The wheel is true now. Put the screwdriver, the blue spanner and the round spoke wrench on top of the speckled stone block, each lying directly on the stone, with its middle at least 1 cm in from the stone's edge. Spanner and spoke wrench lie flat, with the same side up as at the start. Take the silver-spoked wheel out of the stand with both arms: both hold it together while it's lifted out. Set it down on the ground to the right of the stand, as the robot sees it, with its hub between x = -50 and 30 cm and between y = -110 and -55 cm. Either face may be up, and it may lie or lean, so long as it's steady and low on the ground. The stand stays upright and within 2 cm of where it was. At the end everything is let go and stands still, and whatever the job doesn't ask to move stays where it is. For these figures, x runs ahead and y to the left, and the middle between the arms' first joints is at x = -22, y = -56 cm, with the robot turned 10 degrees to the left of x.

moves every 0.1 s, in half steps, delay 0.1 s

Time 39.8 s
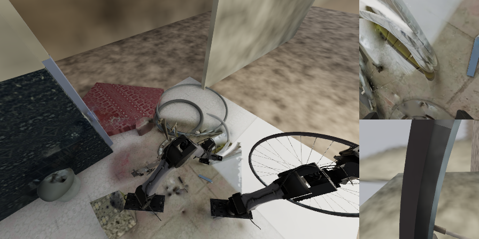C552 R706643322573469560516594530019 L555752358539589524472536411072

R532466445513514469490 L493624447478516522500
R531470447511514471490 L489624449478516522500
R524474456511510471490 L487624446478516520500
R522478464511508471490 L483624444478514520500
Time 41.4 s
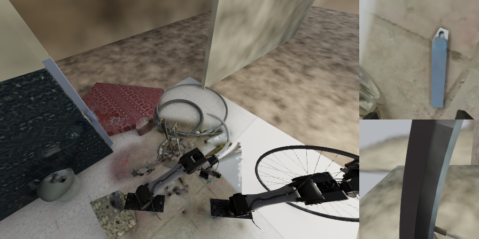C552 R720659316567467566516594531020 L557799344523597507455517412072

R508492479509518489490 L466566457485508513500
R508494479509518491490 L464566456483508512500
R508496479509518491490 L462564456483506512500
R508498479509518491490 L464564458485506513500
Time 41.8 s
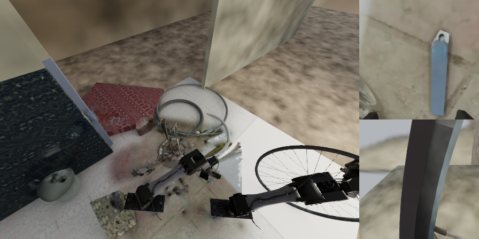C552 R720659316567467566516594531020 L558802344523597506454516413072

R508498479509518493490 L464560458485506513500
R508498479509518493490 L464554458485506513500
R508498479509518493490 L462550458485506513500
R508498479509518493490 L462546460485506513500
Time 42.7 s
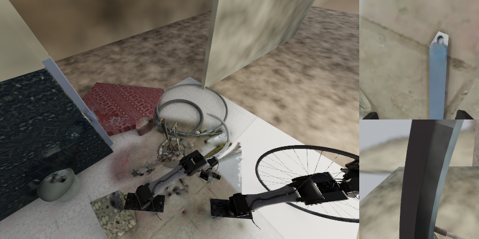C552 R720659316568466565517593532020 L557806343522598505453515413072

R506498480507514493490 L469532467487504509500
R504498482507514493490 L475528471489504507500
R504498482505514492490 L477528472489504507500
R504498484505514494490 L477528472489504507500
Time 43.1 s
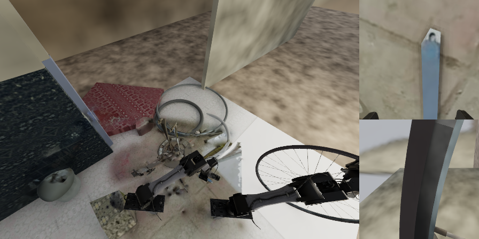C552 R721659315568465564518593532020 L556807342520598504453513413072

R504500482505514494490 L477528472489504507500
R506500482505514494490 L476528474489504507500
R506500482505514494490 L474528473489504507500
R504498482505514494490 L476526476491504507500
R504498482505514494490 L480520478493504507500
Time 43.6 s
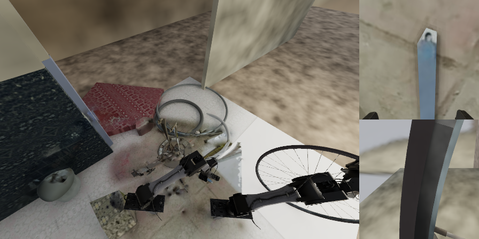C552 R721659315568465564518593532020 L556808341520598502453512413072

R504498482505514494490 L482518480493504505500
R504500482505514494490 L482518480493504505500
R504500482505514494490 L482518482493502505500
R504498482505512494490 L482518482493502505500
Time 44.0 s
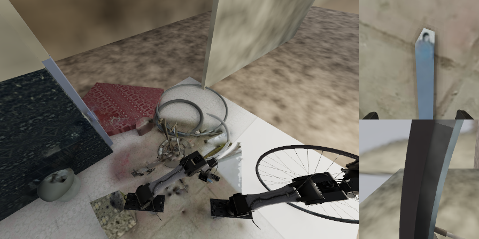C552 R721659315569465563518593532020 L556808341520598502452511413072

R502500484505510494490 L482518482493502505500
R501498486503510494490 L482518482493502505500
R501500488503510494490 L482518482493502505500
R501500488503510494490 L482518482493502505500
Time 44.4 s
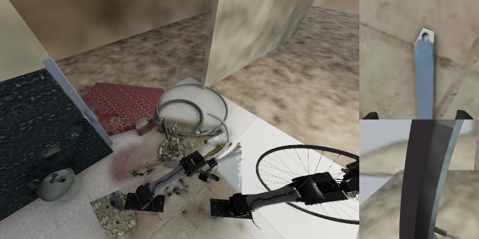C552 R721659315569465563518593532020 L555809341519598502452511413072

R501498488503510494490 L487514487496502504500
R501500488503510494490 L493506493
R501500488503510494490
R501500488503510494490 L504496502
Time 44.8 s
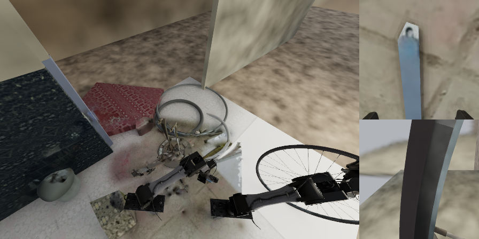C552 R721659315569465563518593532020 L553811339517599499452507413072

R501500488503510494490 L504496502
R501500488503510494490 L508500503
R499500488503508494490 L514504501
R497500492503506494490 L516506502500498500500
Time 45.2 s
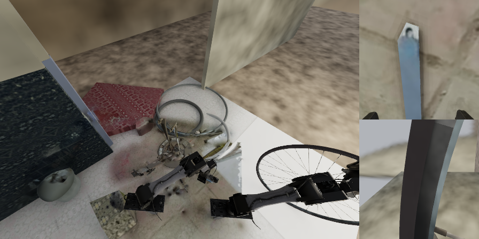C552 R722659314571464561519593532020 L553811339517599499451508413072

R494500495501502494490 L516508500
R492500499501500494490 L512510499
R490500501501500494490 L508510501500494502500
R490500501501498494490 L506510501500494502500
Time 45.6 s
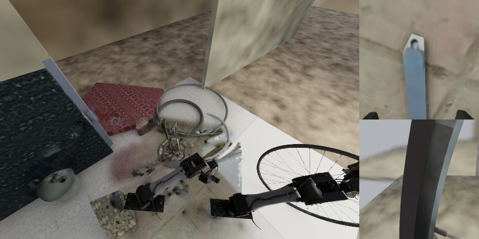C552 R722659313572464559520592533020 L556813339518598499450508414072

R490500501501498494490 L506512501500492502500
R490500501499498494490 L508512503500492500500
R490500503499498494490 L506512503500492500500
R490500503499498494490 L504514502500494500500
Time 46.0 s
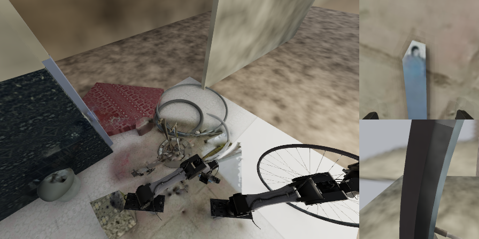C552 R722659313572463558520592533020 L557815338518598499451508413072

R490500503499498494490 L504512504
R490500503 L506514505
R490500503 L506514503
R490500503 L506512503
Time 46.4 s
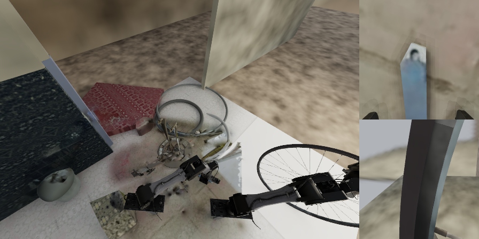C552 R722659313572463558520592533020 L557817338518598499451508413072

R490500501499498494490 L504512502
R490500501 L504514502
R490500503 L506512505
R490500503 L500500500500500500500
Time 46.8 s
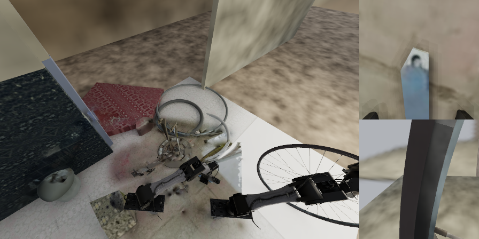C552 R722659313572463558520592533020 L558819338518598499451507413072

R490500503 L500500500
R492498503
R492500503
R494500501
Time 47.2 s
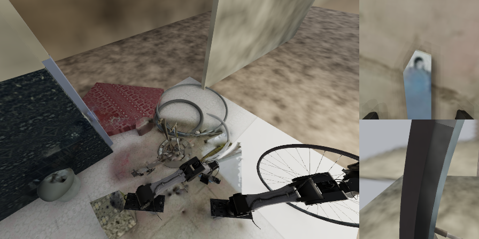C552 R722659313572463558521592533020 L559819339517598498451507413072

R494500501
R492490501499498492490 L500502500500500500460
R490480501501500490490 L500506500500500500460
R486464501502500484490 L500506500500500500460
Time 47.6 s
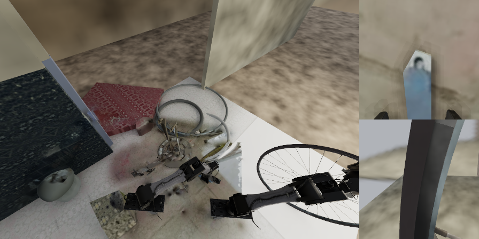C552 R722659313572463558521592533020 L559819339517598498451507413054

R482450498504500480490 L500506502500500500467
R484454496504500482490 L502504504502498498476
R486456497506500484490 L504504504502498498480
R492472499505498490490 L504504504502500498480
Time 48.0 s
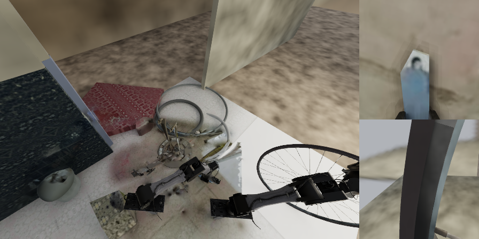C552 R722659313572462558521592533020 L558820338517599498451506413021

R498486504504496496490 L502504504502500498480
R501494510502494498490 L515478510502498496490
R506502517500490502490 L529450517505498494490
R506500517500490502490 L529452517505498494490
R510502525498488502490 L520424520502494496490
R509506531498488504490 L519396528503490494490
